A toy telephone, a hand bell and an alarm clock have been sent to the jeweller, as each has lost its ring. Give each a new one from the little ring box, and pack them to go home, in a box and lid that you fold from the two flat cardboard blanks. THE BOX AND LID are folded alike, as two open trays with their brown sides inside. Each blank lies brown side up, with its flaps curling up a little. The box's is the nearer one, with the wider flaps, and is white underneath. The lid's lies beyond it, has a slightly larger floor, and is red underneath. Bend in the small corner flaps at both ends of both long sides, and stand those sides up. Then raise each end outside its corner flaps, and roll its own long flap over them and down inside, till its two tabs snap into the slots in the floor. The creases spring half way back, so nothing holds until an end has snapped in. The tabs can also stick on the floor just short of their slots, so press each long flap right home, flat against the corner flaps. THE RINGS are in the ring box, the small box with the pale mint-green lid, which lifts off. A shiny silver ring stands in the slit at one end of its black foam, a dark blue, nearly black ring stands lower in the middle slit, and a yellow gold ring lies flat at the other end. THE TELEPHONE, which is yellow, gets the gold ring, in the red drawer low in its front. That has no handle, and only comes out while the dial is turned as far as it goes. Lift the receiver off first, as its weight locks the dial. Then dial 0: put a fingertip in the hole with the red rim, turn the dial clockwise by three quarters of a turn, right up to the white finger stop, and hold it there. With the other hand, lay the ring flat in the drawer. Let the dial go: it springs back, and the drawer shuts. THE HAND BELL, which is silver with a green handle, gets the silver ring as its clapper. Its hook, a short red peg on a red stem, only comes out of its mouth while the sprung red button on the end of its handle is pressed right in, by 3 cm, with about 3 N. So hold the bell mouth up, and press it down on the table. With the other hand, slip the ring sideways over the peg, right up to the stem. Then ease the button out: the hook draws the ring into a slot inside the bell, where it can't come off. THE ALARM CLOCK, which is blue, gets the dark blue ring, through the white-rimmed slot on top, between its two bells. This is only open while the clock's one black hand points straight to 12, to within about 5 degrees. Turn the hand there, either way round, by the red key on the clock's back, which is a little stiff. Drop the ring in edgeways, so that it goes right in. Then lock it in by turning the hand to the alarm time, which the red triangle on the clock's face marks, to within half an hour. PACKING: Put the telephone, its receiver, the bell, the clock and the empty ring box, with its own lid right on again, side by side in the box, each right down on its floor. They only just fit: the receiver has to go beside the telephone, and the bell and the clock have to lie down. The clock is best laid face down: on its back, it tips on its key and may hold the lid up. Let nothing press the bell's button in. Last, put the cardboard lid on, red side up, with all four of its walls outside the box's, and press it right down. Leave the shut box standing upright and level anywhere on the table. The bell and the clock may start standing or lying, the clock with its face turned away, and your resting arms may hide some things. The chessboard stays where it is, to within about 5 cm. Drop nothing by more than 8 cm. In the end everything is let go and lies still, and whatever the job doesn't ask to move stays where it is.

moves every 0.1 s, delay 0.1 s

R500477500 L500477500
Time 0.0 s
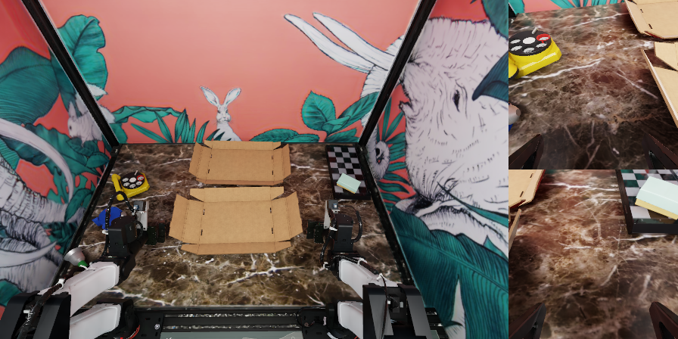C550 R562706363507557582600497494096 L410704362500555584600506496096

R500454499 L500455499
R494442498501497498460 L503440499499502501460
R489447494499494495460 L507443496496504501460
R480481482492489491460 L515474485486508503460
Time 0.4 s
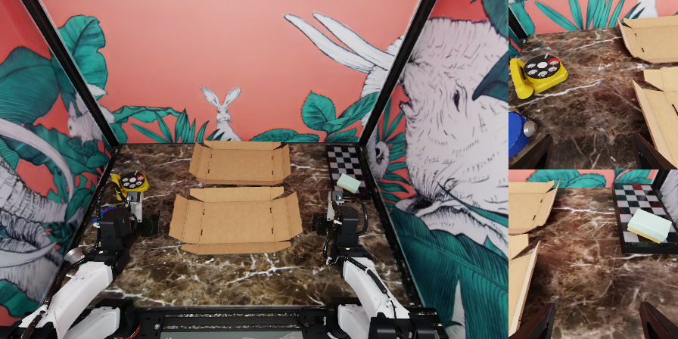C550 R561690365506552585600497495067 L410687364500549587600506496068

R472504475487485487474 L522496478480512505460
R469510473489483484483 L529506474478517507460
R470504476492483483500 L531505475479519507471
R472498479496483482500 L531503476480520507487
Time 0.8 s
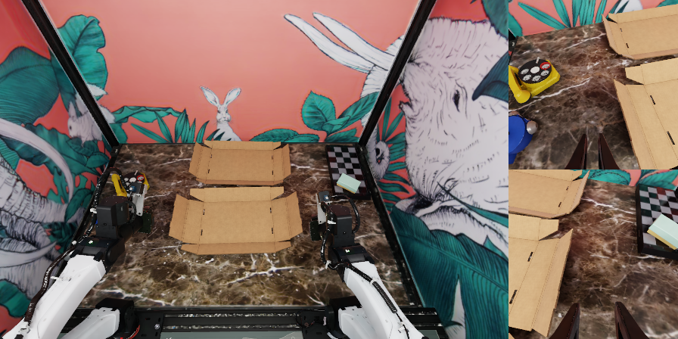C550 R551689358497559581598487513031 L416681360507560579598509485007

R474496481498483482500 L531502476481521507500
R475495482499482482500 L530501476482522508500
R475493483500482482500 L530500476483522507500
R475492484502482483500 L530499476483522507500
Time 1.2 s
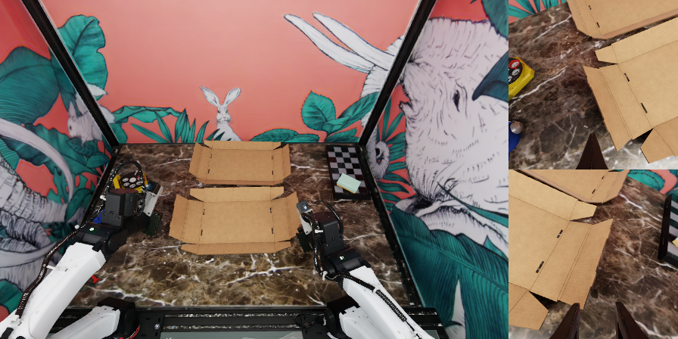C550 R540691351489563577590473535031 L426680356517574566593511464000

R475492485503482483500 L530499476483522507500
R477492486503482484500 L530498476483522507500
R477491486504482484500 L529498475484522507500
R476491487504482484500 L528497474484522507500
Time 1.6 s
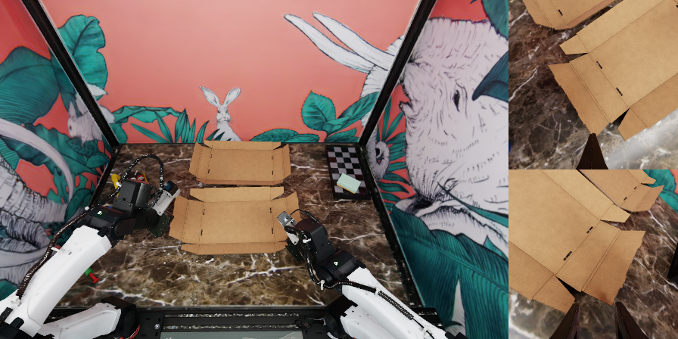C550 R530691345481565573574460554031 L436679351524584549582509444000

R475493487505482484500 L527497474484523507500
R475493487505482484500 L527496474484523507500
R475494488506482484500 L527496473484523507500
R475493488507482485500 L517498477487516505500
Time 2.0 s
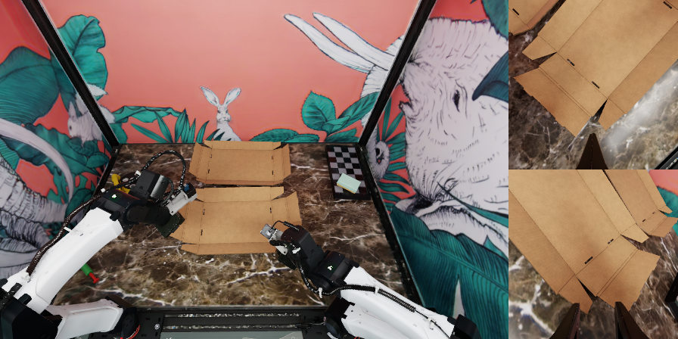C550 R521690339474566570554449567031 L445678347527591532567506426000

R474492488507482485500 L507499482491510503500
R474491488508482486500 L499500487494505501500
R472489488509482486500 L500499490496503500500
R473492489509482487500 L501498493497502500500
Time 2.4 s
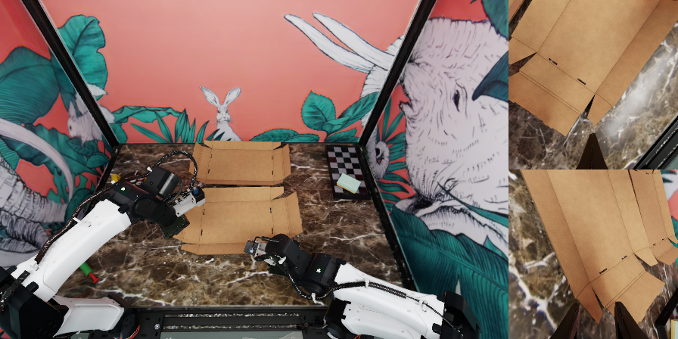C550 R512691333469568567529440575031 L448678344527594523560502420000

R472494490510482487500 L501498494497502500500
R475501494509485489500 L501498494498502500500
R475507498509487492500 L501497494
R479516505508492496500 L501497495
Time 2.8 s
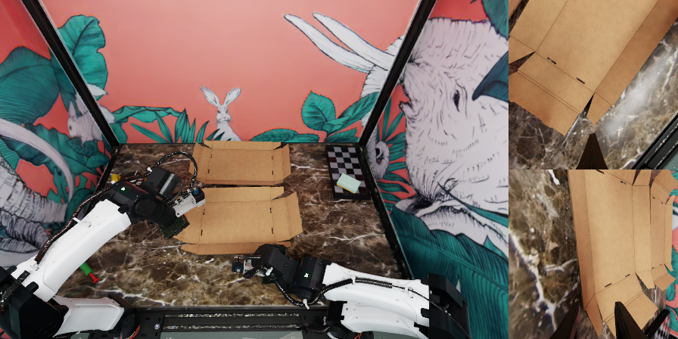C550 R504694328466569563505434575031 L448678343527594522560502420000

R483522509507495499500 L501497495
R489525509505497500500 L501497495
R490520509504499502500 L501497495
R489512509504499504500 L501497495
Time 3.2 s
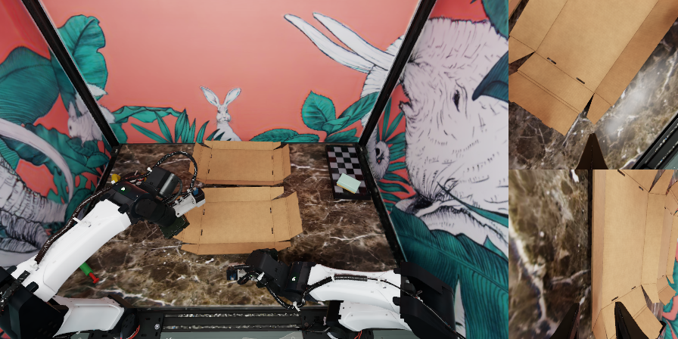C550 R500703329466569563496432573031 L448678343527594522560502420000

R490510509504500504500 L501497495
R493509508503500503500 L501498496
R494508506502500503500 L501499497
R496507505502500503500 L501499498
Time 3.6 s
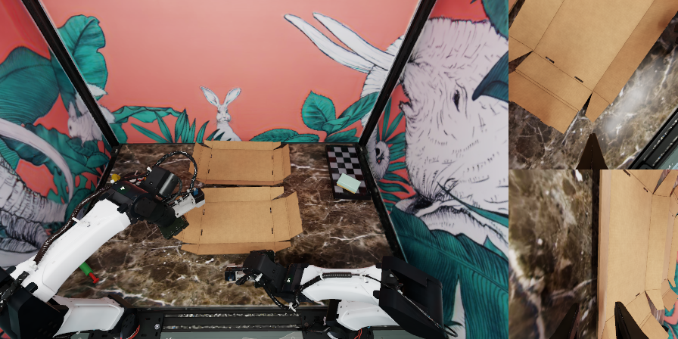C550 R499707331465568564496430571031 L448678343527594521559501419000

R496507504 L501499499
R496508504 L501499499
R496508504 L502499499
R497506503 L502499499
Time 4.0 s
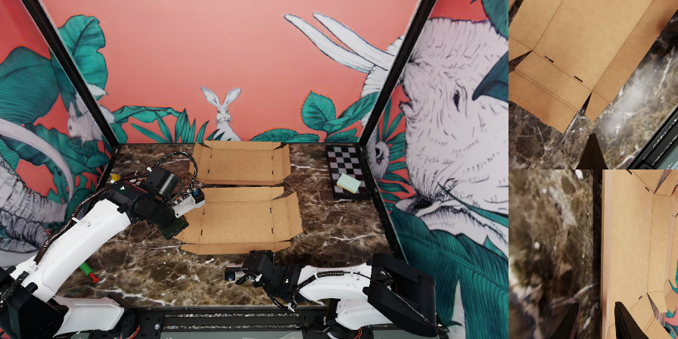C550 R498710332464567565498429571031 L448678342527594520559501419000

R498503502
R499501501
hold
hold
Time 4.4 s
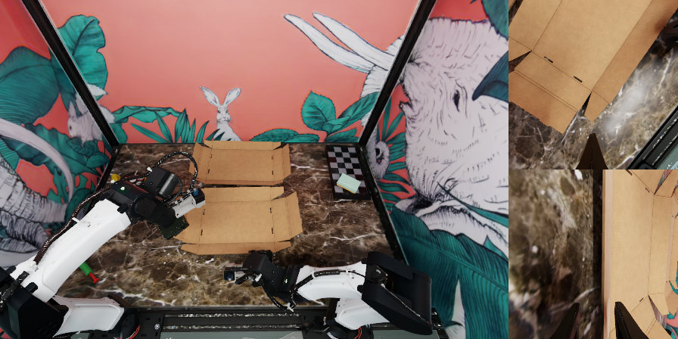C550 R497710332463566566498429570031 L448678342527594520558501419000

R500502500
R500502500
R500502500
R501502500
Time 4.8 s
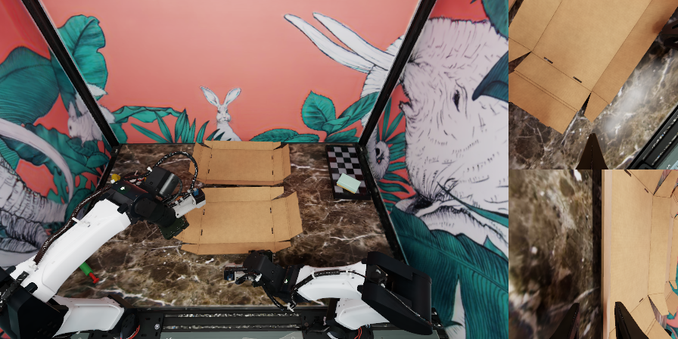C550 R497710332463566566498429570031 L448678342527594520558501419000

R501502500
R501502500
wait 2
R500503507
R499505514
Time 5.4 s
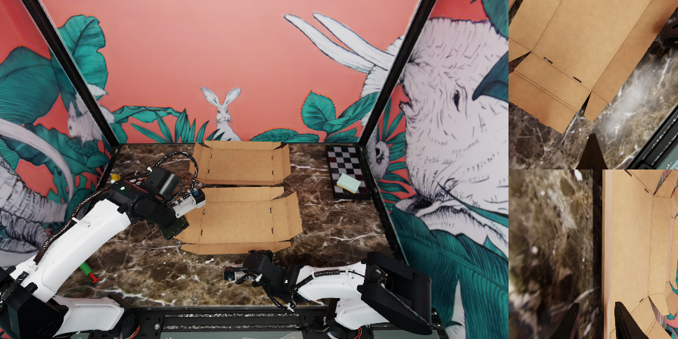C550 R497711332463566566498429570031 L448678342527594520558501419000

R499504513
R496501512
R493498512
R493498513
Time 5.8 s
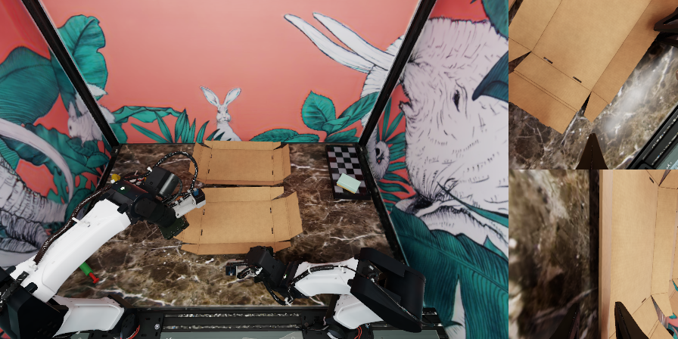C550 R498713336465567566498430571031 L448678342527594520558501419000

R493497511
R491494509
R490493510
R491494512
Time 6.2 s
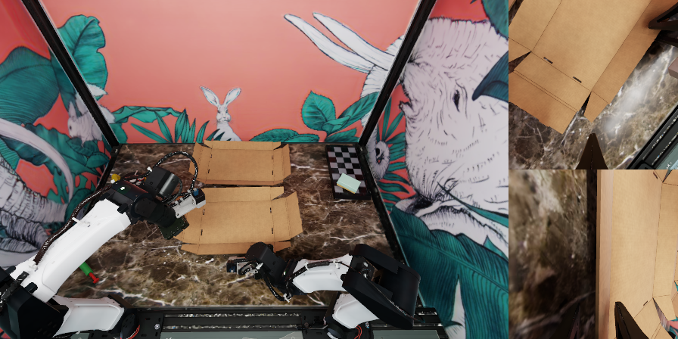C550 R499715339465568565497430571031 L448678342527594520558501419000

R491494513501500502500
R491493512
R491493509501499502470
R492493506501499502470
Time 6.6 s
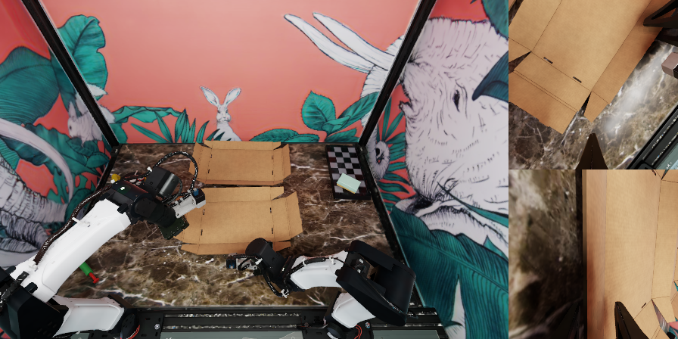C550 R498715342466568565498430571021 L448678342527594520558501419000

R492493504502499502489
R498503498
R498502498
R498501498
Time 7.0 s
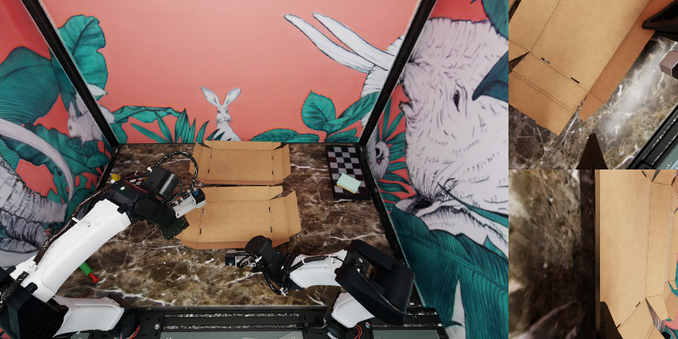C550 R497713344465565567499428569003 L448678342527594520558501419000

R497501498
R498501498
R498501499
R498501499
R498501499
R498501499
R498501499
R498501499
R498500499
R498501499
R498500499
R498500499
R498500499
R498500499
R498500499
R500500499496498497498 L510511501
R501500499494496494498 L521521501
R502500499493494492498 L528530502
R504501497492492490498 L529537505
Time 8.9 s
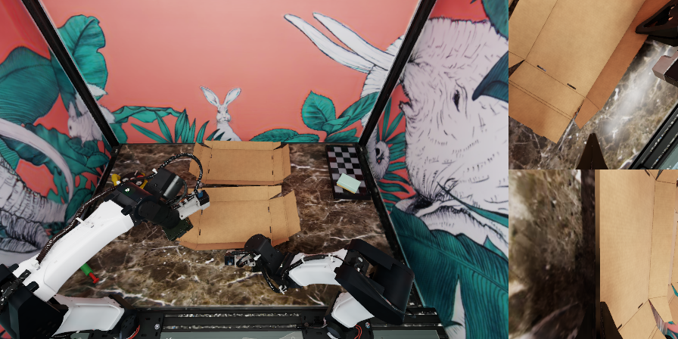C550 R497713344465568565497430571003 L453680341529594519556500417000

R506503495491491488498 L528537508500496500500
R508504492491490486498 L527533510502495500500
R509506490492491488498 L519524510502495499500
R512509488489489486498 L509514509503495500500
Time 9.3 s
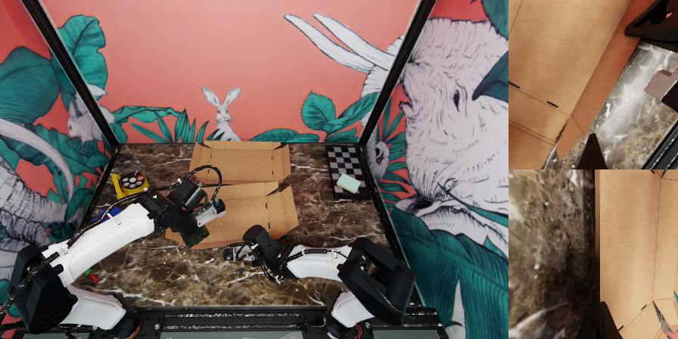C550 R496711346465572560491434575003 L462690341528595516555498416000

R515511487486488483498 L502507508503495500500
R515511486483485481498 L498506505502496501500
R517516481481483480498 L497507503501497501500
R519520478478483480498 L496507502
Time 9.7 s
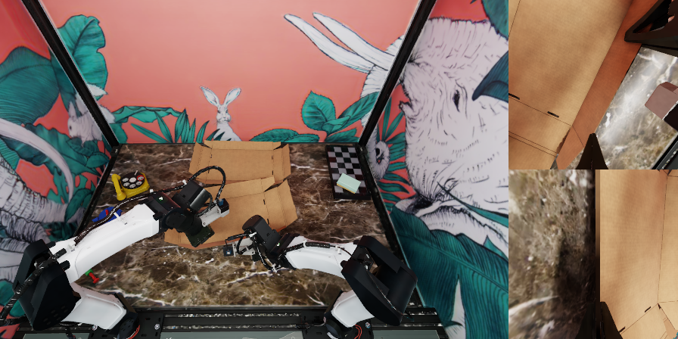C550 R496709348466578553483440578003 L464691342529594519557499418000

R521522476476482480498 L496507502
R524524473475482480498 L496508502
R527526469473481479498 L496508502
R529527465471481480498 L496508501
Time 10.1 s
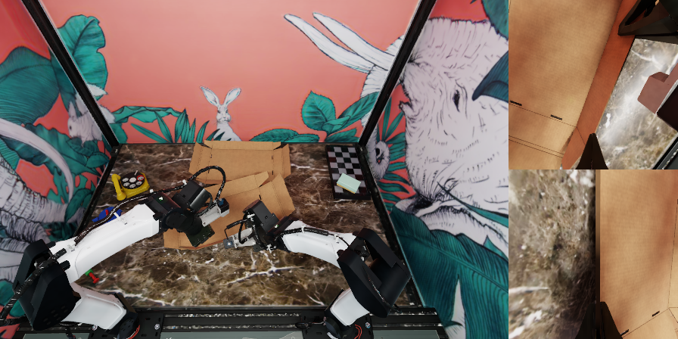C550 R496707351466585540472450582003 L465691343529594519557499418000

R531528462469481480498 L496508501
R533529459468481481498 L496508501
R534528457467480482498 L496507501
R535527456467481484498 L496507501
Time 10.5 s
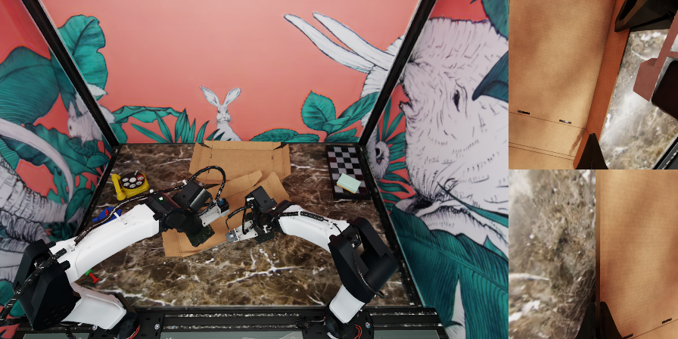C550 R497708353465591523462464585003 L465691343530594519557499418000

R535524456467482487498 L496507501
R535520457467484489498 L496507501
R532515460468485491498 L496507501
R525508466477488493498 L496506501
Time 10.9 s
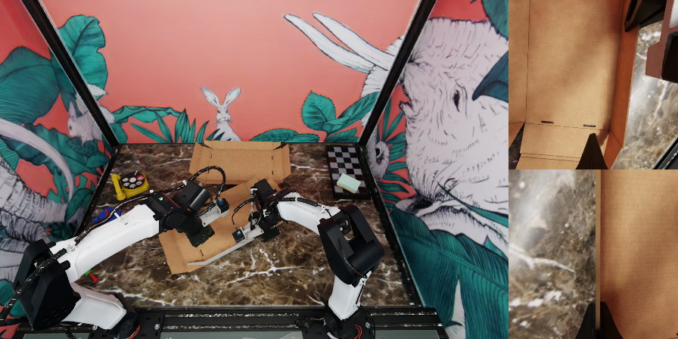C550 R501712349467594498450484585003 L464691342529594519557499418000

R520505468484492494498 L497504502
R517504471489495495498 L499502502
R515502473491498495498 L499501502
R514502474491499495498 L499501501
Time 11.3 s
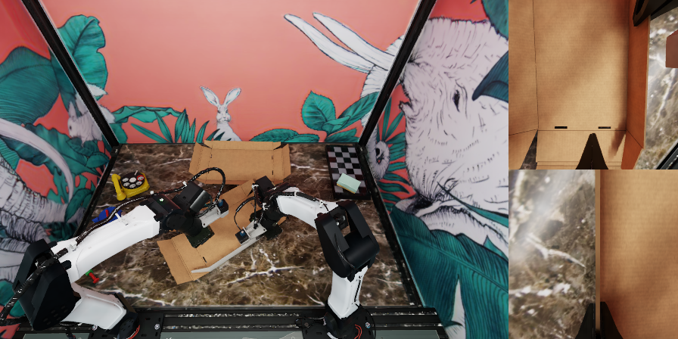C550 R502711348468594491443489581003 L464692343528594520558500418000

R514502475491499495498
R513502477491500495498
R513502477491500495498
R513502477491500495498
R513502477491500495498
R513502477491500495498
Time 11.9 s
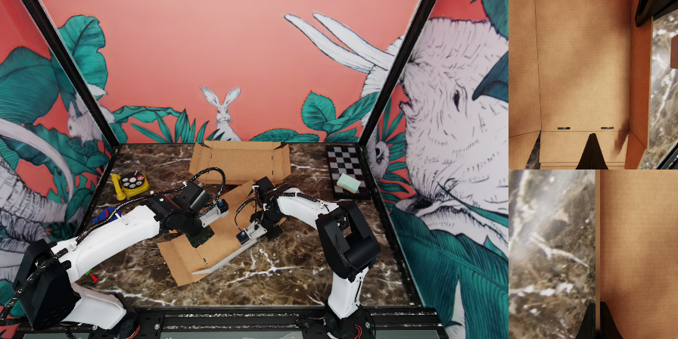C550 R503712348468594491442489581003 L464692343528594520558500419000

R512502478491500495498
R510501481492500496498
R508501485493500496498
R507501487494501497498
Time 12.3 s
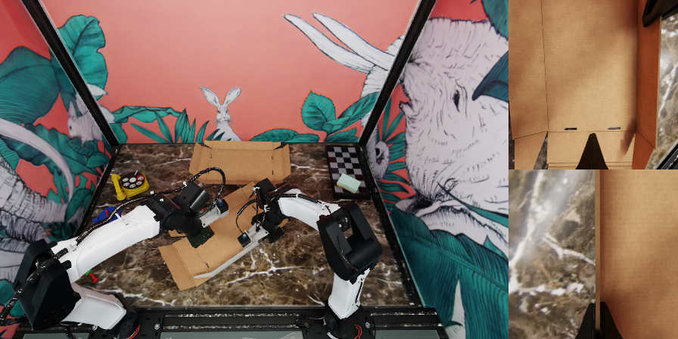C550 R504712345470595488442491581003 L464692343528594520558500419000

R507501488494501497498
R507501488494501497498
R506501488494501497498
R506501488494501497498
R506501489494501497498
R506501489495501497498
R506501489495501497498
R506501489495501497498
R506501490495501497498
R506501490495501497498
R505501491495501498498
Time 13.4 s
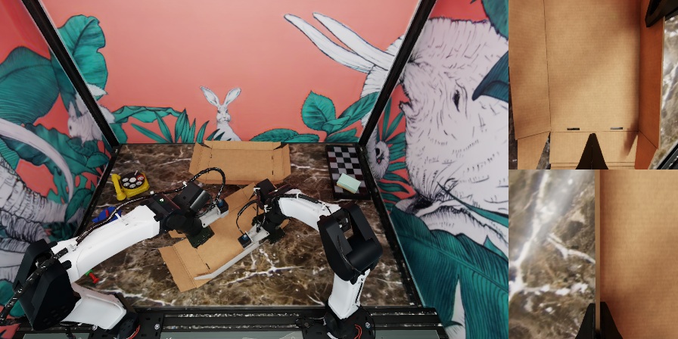C550 R505712345470595487442492581003 L464692343528594520558500419000

R505501492496501498498
R504501492496501498498
R504501492496500498498
R504501492496500498498
R504501492496501498498
R504501492496500498498
R504501493496501498498
R504501493496501498498
R504501493496501498498
R504501492496500498498
R504501492496500498498
R503501493496500498498
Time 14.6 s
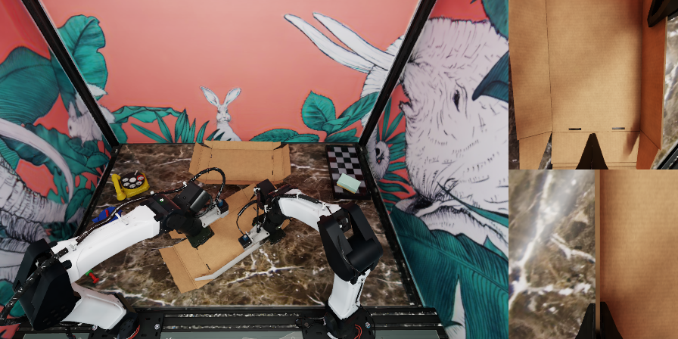C550 R505712344471595486442494581003 L464692343528594520558500419000

R502501495497501499498
R502501495497501499498
R502501496
R502501496
R501501496
R501501496
R501501496 L501502485
R501501496 L503503470
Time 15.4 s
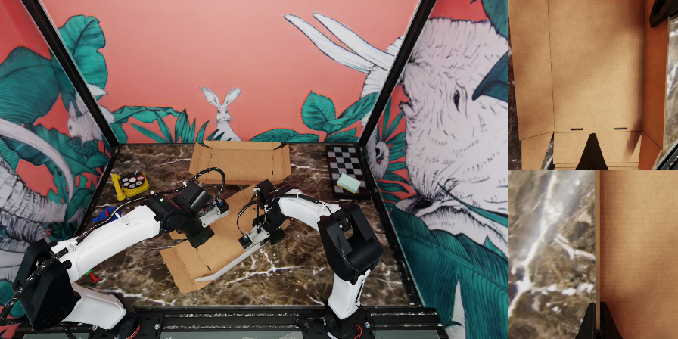C550 R506712343472595485442495581003 L464693342528594520558500419000

R501501496 L503502465
R501501496 L505495463
R501501496 L504494464502497497500
R501501497 L503496466501497498500
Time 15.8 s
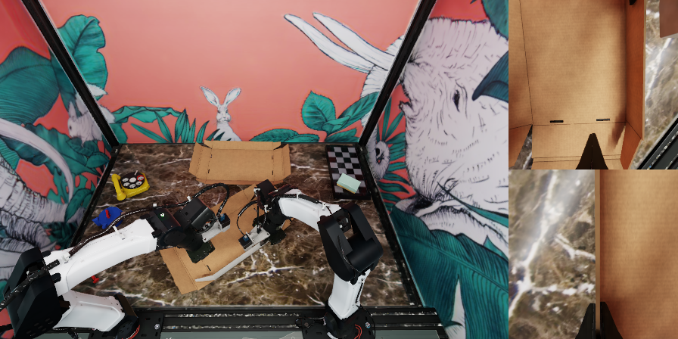C550 R506712343472595485442496581003 L465695331527595518556499417000

L502497465501496498500
R499501501 L502498464501495499500
R497501503 L500499466501496499500
R497501504 L500501465501495499500
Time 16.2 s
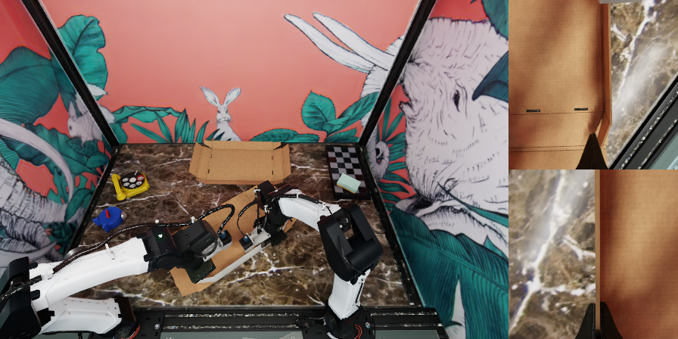C550 R507712341473595482443499582003 L467696318528594518555499417000

R497501504 L498504465501494500500
R497501504 L498503473501495500500
R497501504 L496513488501494500500
R497501504 L495522499501494499500
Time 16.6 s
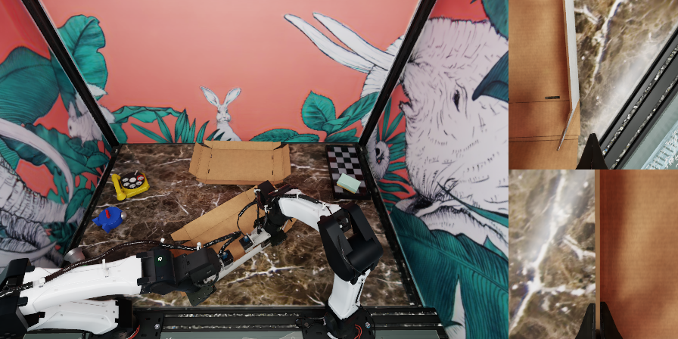C550 R507712341473595482443499582003 L468698307528594517555499416000

R497501504 L495532503501496499500
R497501504 L500533506502498497500
R497501504 L497519519502499496500
R497501504 L492505532503499496500
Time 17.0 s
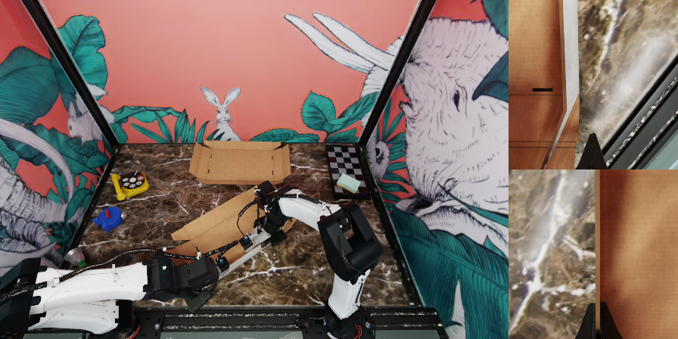C550 R507712341473595482443499582003 L464710306524596518559500419000

R497501504 L495494528503501495500
R497501504 L495492528503505496500
R497501504 L494492530502506497500
R497501503 L494485538502505498500
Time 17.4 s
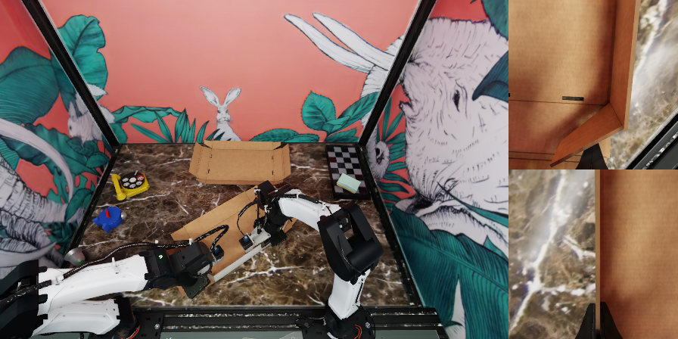C550 R507712341473595482443499582003 L460711316525595520563500422000

R497501503 L499477541502506498500
R497501503 L499463539501509496500
R497501503 L492456536499510495500
R497501503 L479467527495511494500
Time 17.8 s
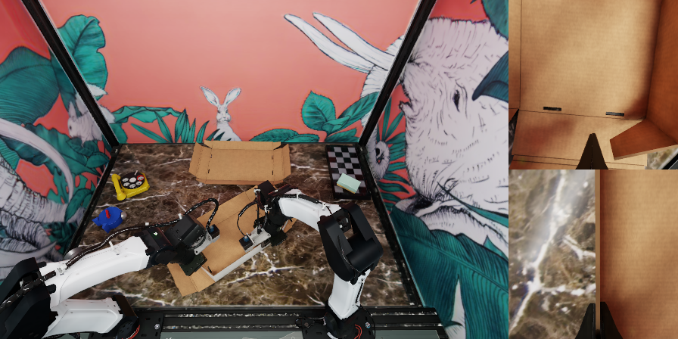C550 R507712341473595482443499582003 L457705331526594522565500424000

R497501503 L471482518490514493500
R497501503 L469495509487515493500
R498501503 L471498507486517491500
R498501502 L475494508487518487500
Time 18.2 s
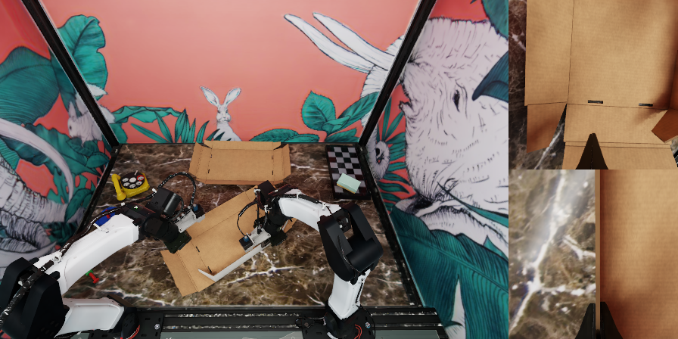C550 R507712341473595482443499582003 L445700341531594514563491423000

R498501502 L476492511488518485500
R498501502 L475491511489517484500
R498501502 L475491509488517484500
R498501502 L476491508488516484500
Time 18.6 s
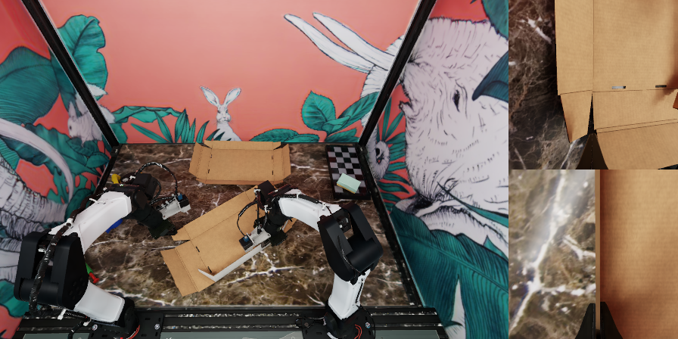C550 R507712341473595482443499582003 L433701349541591500556475421000

R498501502 L476492508488516483500
R498501502 L475494506487515483500
R498501502 L480493502488513485500
R498501502 L492502494491510488500
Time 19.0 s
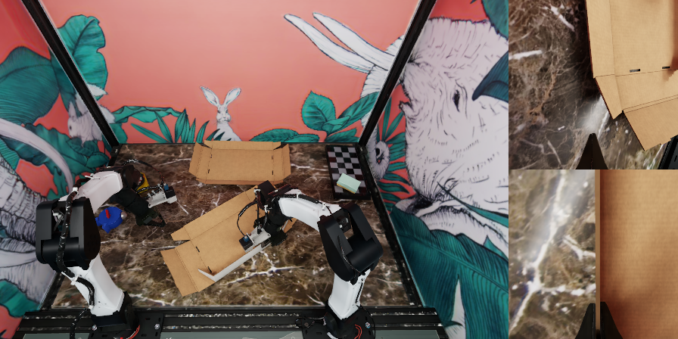C550 R507712341473595482443499582003 L421703357550586486545461420000

R498501502 L503509488494507490500
R498501502 L508513487496505491500
R498501502 L508509489496503493500
R498501502 L508509494498502494500
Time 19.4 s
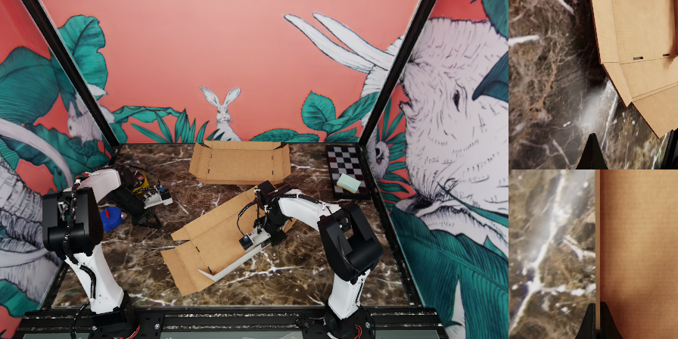C550 R507712341473595482443499582003 L419708356553582478538454420000

R498501502 L508508497499501494500
R498500502 L507509496499501494500
R498501502 L507509496498501494500
R498501502 L507506496499501495500
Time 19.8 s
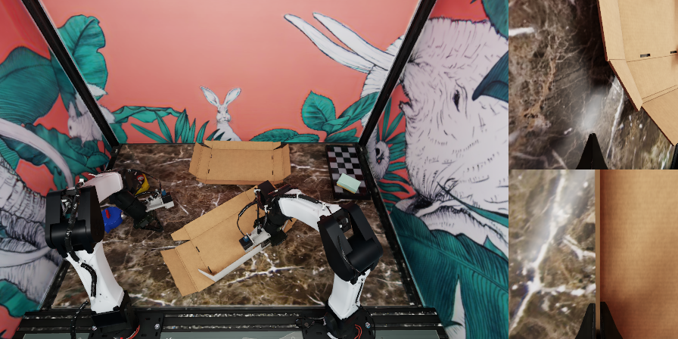C550 R507712341473595482443499582003 L419712355553582478537454419000

R498501502 L507505497499501495500
R498501502 L507505496499501495500
R498501502 L507505496498500495500
R498501502 L506503495498500495500
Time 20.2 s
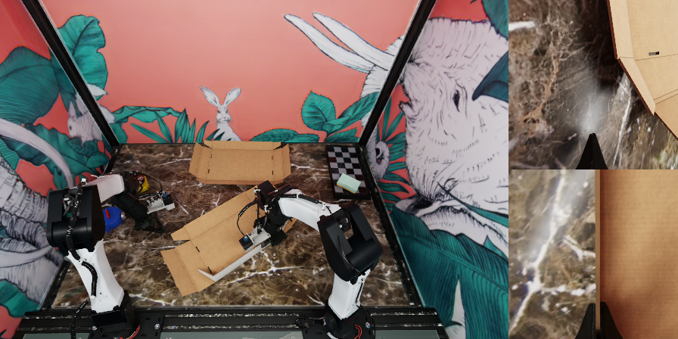C550 R507712341473595482443499582003 L419715356553582478537455419000

R498501502 L506500495498500495500
R498501502 L507497495498501495500
R498501502 L507496495497501495500
R498501502 L507496494497501495500
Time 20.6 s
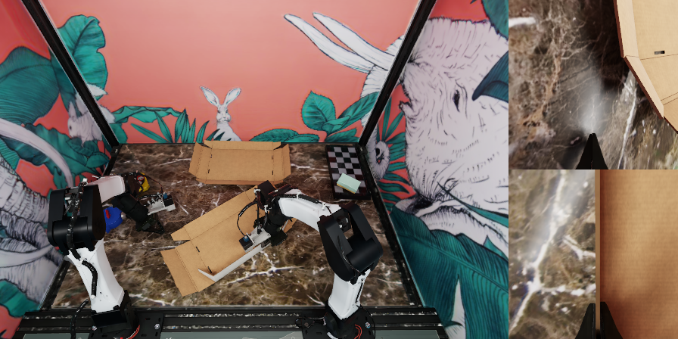C550 R507712341473595482443499582003 L419717356553582479537455419000

R498501502 L506496494497500495500
R498501502 L507495495497500495500
R498501502 L507495495497501495500
R498501502 L507495495497501495500
R498501502 L506495495497500495500
R498501502 L506495495498500495500
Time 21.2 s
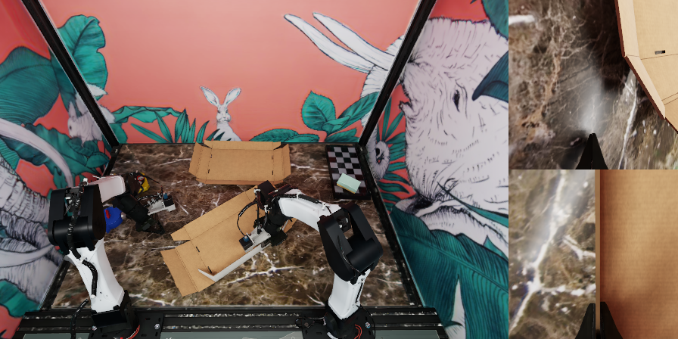C550 R507712341473595482443499582003 L419717356553582478537455419000

R498500502 L506494495498500495500
R498501502 L507494495498501495500
R498500502 L507494494497501495500
R498501502 L507494494497501495500
R498501502 L507493494497500495500
R498500502 L508493493497500495500
R498500502 L507493494497500495500
R498501502 L506494494497500495500
R498500502 L506494495497500495500
R498501502 L507494494497500495500
R498500502 L507494494497501495500
R498500502 L507494494497501495500
R498500502 L506494495497500495500
R498500502 L506494495497500495500
R498500502 L507494495497500495500
R498500502 L507494494497501495500
R498501502 L507494494497501495500
R498500502 L506494495497500495500
R498500502 L506494494497500495500
R498500502 L507494494497500495500
R498500502 L507494495497501495500
R498500502 L508493493497501495500
R498500502 L509491492497500495500
R498500502 L511490491497500495500
R498500502 L512489490497500495500
R498500502 L512488491498500495500
R498500502 L511488493499500495500
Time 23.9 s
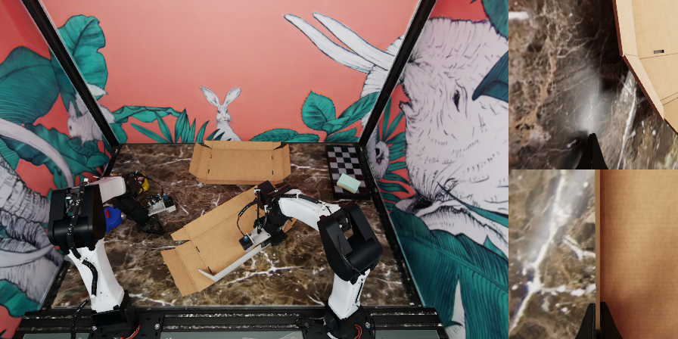C550 R507712341473595482443499582003 L419717355553582478537454419000

R498500502 L507489496499500495500
R498500502 L505491498499500495500
R498500502 L503493500499500496500
R498500502 L503493500499500496500
R498500502 L504493500499500496500
R498500502 L504493500499501496500
R498500502 L504493500499501496500
R498500502 L505493499499501496500
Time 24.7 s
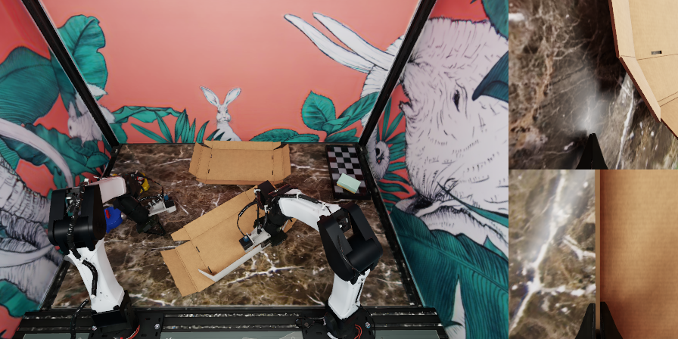C550 R507712341473595482443499582003 L420717355554581477536454419000

R498500502 L505493498498501496500
R498500502 L505494498498501496500
R498500502 L504493498498501496500
R498500502 L505493498498501496500
R498500502 L505493497498501496500
R498500502 L505493497498501495500
R498500502 L504494497498500496500
R498500502 L505493497498501496500
R498500502 L505493497498501496500
R498500502 L506492496498501496500
R498500502 L507491495498500496500
R498500502 L508489495498500496500
R498500502 L508488494498500496500
R498500502 L507488494498500496500
R498500502 L507488494498500496500
R498500502 L506490495498500496500
R498500502 L504493496498500496500
R498500502 L503494497498500496500
R498500502 L503494497498500496500
R498500502 L504493497498500496500
R498500502 L505494497498501496500
R498500502 L505493497498501496500
R498500502 L505493497498501496500
R498500502 L505493497498501496500
R498500502 L505494497498500496500
R498500502 L505494497498500496500
R498500502 L505494497498500496500
R498500502 L505494496498500496500
R498500502 L505494496498500496500
